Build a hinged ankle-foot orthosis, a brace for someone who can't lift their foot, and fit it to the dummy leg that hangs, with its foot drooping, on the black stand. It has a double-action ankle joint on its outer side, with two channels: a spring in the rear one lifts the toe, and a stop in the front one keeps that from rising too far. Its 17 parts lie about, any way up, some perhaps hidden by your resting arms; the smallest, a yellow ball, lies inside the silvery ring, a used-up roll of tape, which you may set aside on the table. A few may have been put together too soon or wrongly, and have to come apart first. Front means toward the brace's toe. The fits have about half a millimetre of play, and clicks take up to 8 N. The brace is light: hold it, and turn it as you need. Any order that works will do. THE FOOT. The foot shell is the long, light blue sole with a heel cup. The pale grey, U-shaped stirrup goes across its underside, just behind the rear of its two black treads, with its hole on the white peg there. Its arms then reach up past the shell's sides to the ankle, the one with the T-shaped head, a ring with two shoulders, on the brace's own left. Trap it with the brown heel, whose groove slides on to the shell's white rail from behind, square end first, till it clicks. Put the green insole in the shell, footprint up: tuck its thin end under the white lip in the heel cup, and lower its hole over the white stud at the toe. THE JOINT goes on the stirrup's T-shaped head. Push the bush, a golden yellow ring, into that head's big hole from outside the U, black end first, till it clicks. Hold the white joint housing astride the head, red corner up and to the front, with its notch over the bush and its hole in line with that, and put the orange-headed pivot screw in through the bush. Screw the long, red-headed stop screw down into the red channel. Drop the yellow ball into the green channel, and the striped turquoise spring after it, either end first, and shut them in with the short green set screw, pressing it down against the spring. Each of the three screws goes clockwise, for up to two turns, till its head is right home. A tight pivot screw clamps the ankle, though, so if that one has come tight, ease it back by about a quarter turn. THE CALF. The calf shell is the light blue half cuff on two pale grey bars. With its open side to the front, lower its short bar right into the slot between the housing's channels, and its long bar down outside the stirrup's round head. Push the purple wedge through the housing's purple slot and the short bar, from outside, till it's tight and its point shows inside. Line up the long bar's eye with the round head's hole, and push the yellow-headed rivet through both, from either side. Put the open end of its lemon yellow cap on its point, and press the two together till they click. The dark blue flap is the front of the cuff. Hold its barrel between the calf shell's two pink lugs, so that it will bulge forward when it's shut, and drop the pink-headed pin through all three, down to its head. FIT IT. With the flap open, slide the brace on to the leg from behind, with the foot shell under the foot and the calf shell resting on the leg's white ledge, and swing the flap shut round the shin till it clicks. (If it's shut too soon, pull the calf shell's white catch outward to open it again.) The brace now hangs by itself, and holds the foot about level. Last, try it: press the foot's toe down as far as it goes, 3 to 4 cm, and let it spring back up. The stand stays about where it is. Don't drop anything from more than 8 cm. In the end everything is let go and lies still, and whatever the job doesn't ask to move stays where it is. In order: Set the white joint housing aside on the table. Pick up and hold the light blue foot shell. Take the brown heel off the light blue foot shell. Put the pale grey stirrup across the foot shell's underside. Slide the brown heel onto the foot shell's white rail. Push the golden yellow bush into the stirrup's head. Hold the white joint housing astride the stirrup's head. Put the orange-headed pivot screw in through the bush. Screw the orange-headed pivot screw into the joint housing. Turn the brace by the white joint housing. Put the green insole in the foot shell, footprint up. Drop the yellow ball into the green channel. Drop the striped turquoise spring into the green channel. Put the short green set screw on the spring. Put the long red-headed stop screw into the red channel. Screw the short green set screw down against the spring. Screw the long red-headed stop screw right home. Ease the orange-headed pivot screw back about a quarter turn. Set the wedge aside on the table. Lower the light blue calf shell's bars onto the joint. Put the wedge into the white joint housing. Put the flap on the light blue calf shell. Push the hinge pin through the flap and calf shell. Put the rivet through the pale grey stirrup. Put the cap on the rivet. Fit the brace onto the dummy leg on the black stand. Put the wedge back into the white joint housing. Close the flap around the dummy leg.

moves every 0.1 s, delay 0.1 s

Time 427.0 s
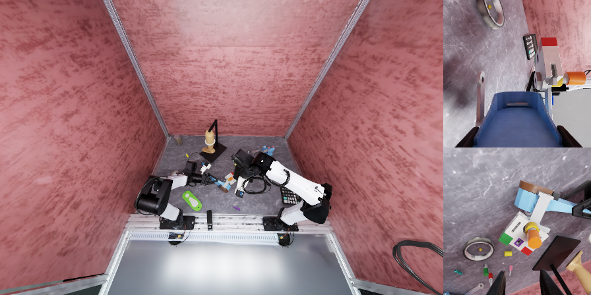C549 R522667333475595520406471520031 L494693341596528497526407473068

R487514511505501505500
R488511510504501504500
R489508509504501504500
R490509509504501503500
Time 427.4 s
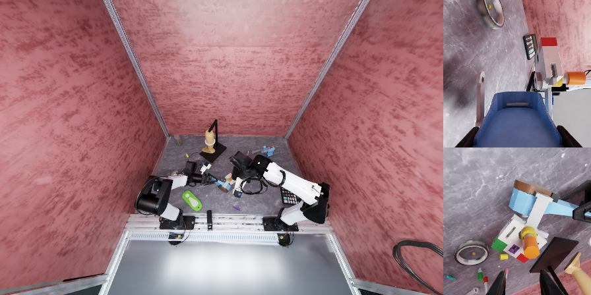C549 R520671334474594521407470519031 L494693341596528497526407473068

R492510508503501502500
R492510508503501502500
R493510507503501502500
R494507506503501502500
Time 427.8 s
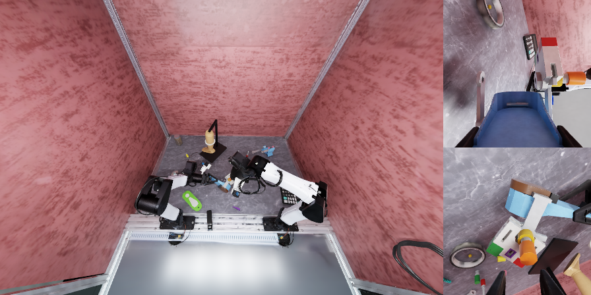C549 R518673335474594521407469519031 L494693341596528497526407473068

R495505505503501502500
R496503505503501502500
R496503505503501502500
R497502504503501502500
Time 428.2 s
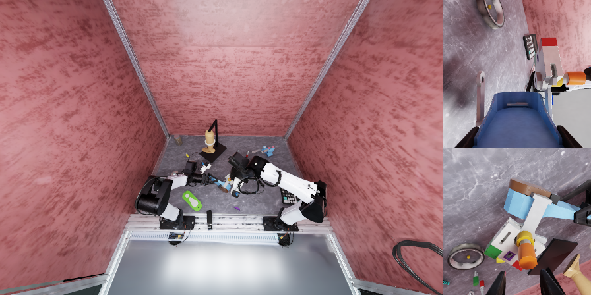C549 R518674336473594521407469519031 L494693341596528497526407473068

R497503504503501502500
R498501503502501502500
R498498503
R498496502
